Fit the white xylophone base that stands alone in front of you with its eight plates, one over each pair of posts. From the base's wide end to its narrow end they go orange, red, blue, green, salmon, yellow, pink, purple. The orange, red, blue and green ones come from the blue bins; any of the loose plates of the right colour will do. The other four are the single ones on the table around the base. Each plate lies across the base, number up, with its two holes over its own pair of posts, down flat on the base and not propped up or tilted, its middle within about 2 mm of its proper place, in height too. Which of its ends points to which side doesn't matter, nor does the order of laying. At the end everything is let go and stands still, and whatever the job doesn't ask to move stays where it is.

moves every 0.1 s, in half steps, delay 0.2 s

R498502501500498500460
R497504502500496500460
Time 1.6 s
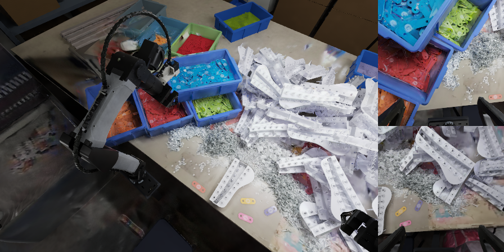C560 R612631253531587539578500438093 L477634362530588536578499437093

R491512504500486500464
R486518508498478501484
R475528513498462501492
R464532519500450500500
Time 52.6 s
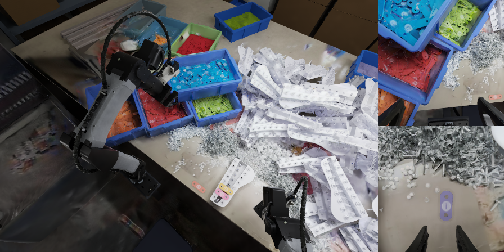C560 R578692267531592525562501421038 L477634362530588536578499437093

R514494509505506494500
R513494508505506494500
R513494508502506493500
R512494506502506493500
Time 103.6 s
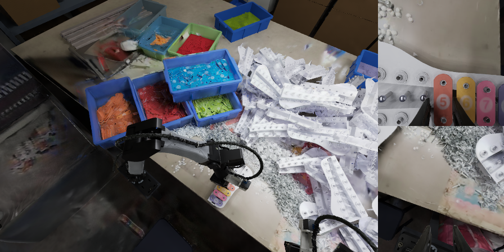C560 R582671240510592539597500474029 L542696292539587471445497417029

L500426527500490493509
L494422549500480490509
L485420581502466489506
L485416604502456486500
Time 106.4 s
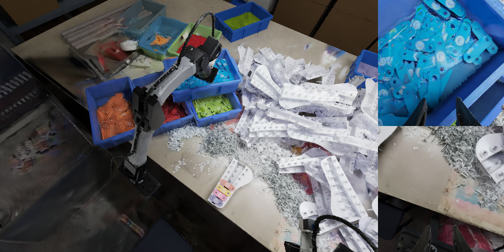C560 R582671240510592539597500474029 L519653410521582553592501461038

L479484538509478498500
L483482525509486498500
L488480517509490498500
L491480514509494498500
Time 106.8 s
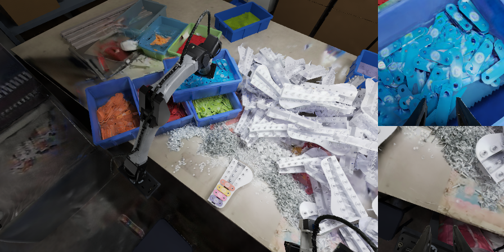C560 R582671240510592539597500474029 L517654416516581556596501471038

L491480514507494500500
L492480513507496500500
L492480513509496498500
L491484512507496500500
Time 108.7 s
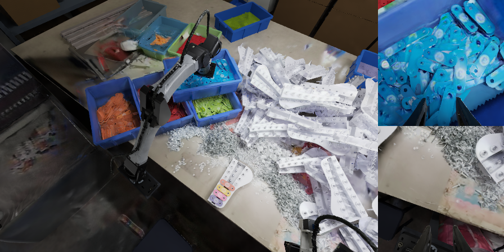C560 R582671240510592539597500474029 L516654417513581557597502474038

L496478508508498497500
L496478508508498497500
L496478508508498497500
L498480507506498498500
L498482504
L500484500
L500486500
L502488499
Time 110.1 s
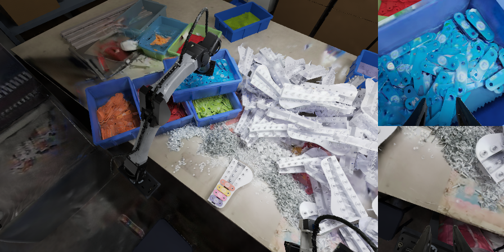C560 R582671240510592539597500474029 L515651418513580559597501478038

L453556477468458504500
L449568471464456505500
L451566471465458503500
L456558468468466504500
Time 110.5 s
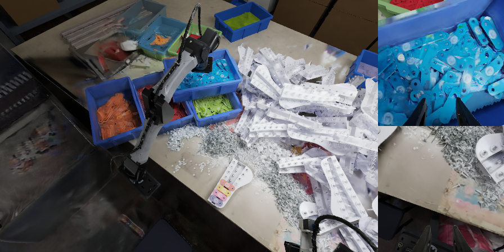C560 R582671240510592539597500474029 L511650418506582557600496495038

L466550471475472503500
L475544476480478503500
L482542479483482500500
L482544483484486502500
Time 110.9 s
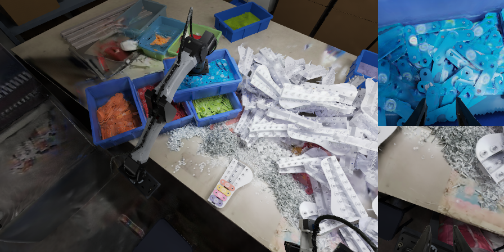C560 R582671240510592539597500474029 L505655416498588548599495512038

L485534484487490500500
L489500488498490494500
L494474492506490488500
L497472490506492488500
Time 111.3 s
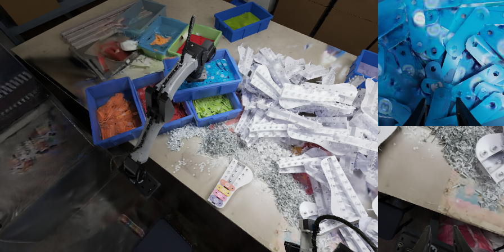C560 R582671240510592539597500474029 L502666413491592538598501521038

L497480490503496490500
L501486492500498493500
L502488493
L501488492
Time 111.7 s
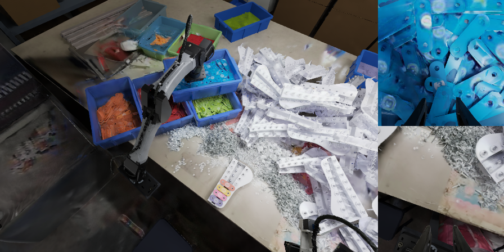C560 R582671240510592539597500474029 L501664413492591541597498524038

L503490490
L500496487
L500498487
L500498487
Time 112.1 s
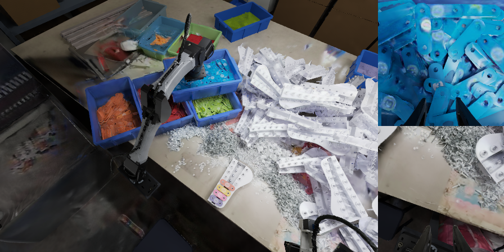C560 R582671240510592539597500474029 L501663414494591542597496524038

L500498487
L500498487
L499500486
L500500487
L500500487
L500500487
L500500487
L500498487
L500498487
L499498488
L500500490
L500500490
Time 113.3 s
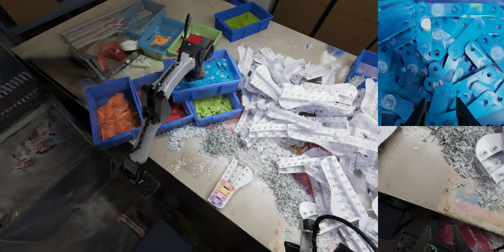C560 R582671240510592539597500474029 L501663413494591541597495524038

L500500490
L500500490
L498500491
L500498493
L499498496
L499498496
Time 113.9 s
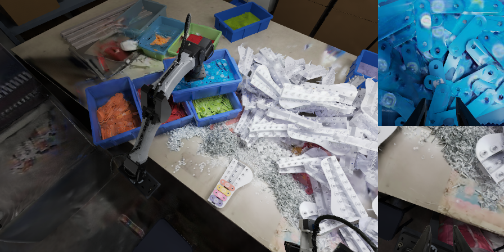C560 R582671240510592539597500474029 L501663413494592540597496524038

L499496498
L499496498
L500504497493500498500
L500514497488500494500
L502530499481500492500
L499558498474502495500
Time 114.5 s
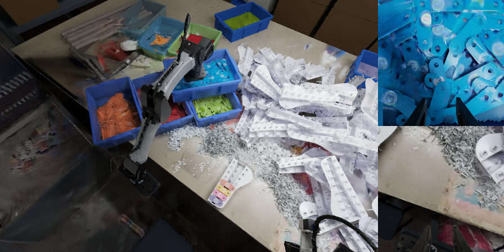C560 R582671240510592539597500474029 L502661412496592540597494524038

L500566497474502499500
L502562493478504501500
L504550492486504501500
L505546494491504502500
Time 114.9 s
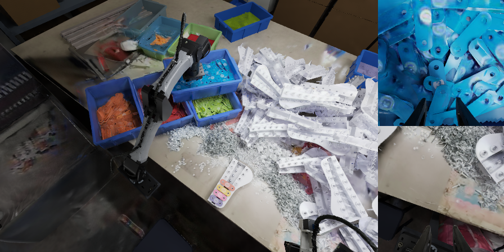C560 R582671240510592539597500474029 L501665413499594533596492526038

L503538498494502502500
L503510500
L502514499
L500516497
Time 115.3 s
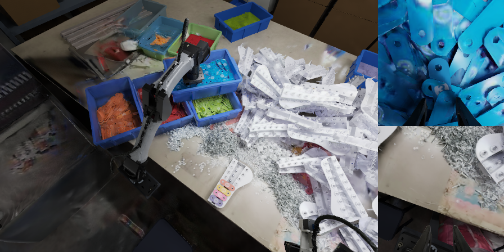C560 R582671240510592539597500474029 L501670412499596528596494526038

L498516494
L497518492
L498516494
L498518494
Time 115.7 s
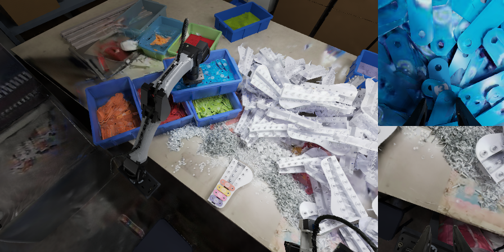C560 R582671240510592539597500474029 L501670412500596530596493525038

L497518492494502502500
L498520494494502502500
L500500500500500500500
hold
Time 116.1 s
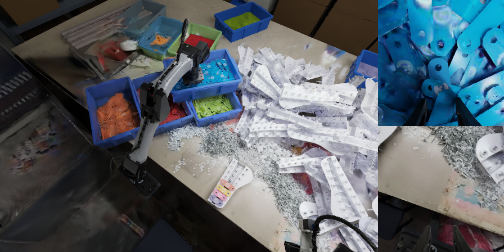C560 R582671240510592539597500474029 L501670412500595530596492525038

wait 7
L500504500
hold
hold
hold
L500516500
L500520500
L500520500
L500520500
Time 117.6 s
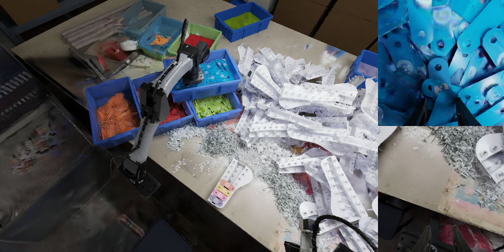C560 R582671240510592539597500474029 L501670412500595531596492525038

L500520500
L500522500
L500522500
L500522500
L500522500
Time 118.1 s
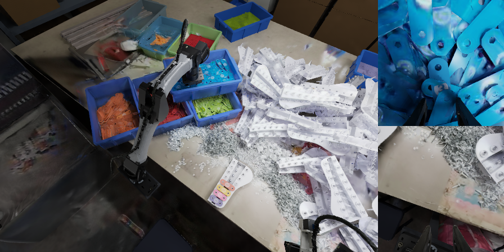C560 R582671240510592539597500474029 L501670412501595531596491525038

L500522500
L500500500500500500500
hold
hold
hold
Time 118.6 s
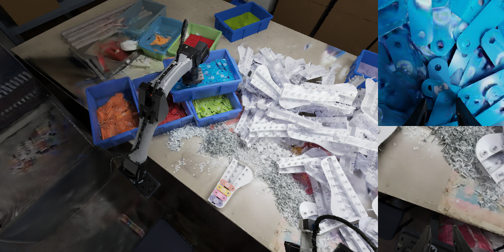C560 R582671240510592539597500474029 L501670412501595532596491525038

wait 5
L500502500
hold
hold
hold
L500508500500500500495
L500510500500500500495
L500510500500500500492
L500510500500500500492
L502510499500500500492
L502510499499500498492
